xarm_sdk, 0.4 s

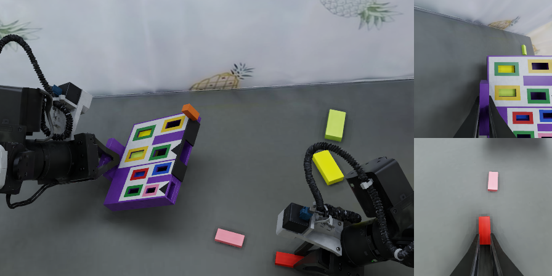R 148 -132 14, 16 64 -75, 97 -26 -1, 18. L 320 154 57, 39 -65 -66, -28 -76 58, 12. Camera -183 35 808, 58 -4 -81, -7 -100 0
right.set_servo_cartesian([147.8, -131.9, 14.3, -178.9, -41.1, 74.2])
right.set_gripper_position(160)
left.set_servo_cartesian([319.9, 153.7, 57.4, 138.5, -28.7, 2.6])
left.set_gripper_position(108)

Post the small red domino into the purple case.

right.set_servo_cartesian([155.8, -113.4, 96.0, -181.4, -39.0, 72.6])
right.set_gripper_position(0)
left.set_servo_cartesian([319.7, 153.7, 57.3, 138.5, -28.6, 2.5])
left.set_gripper_position(0)
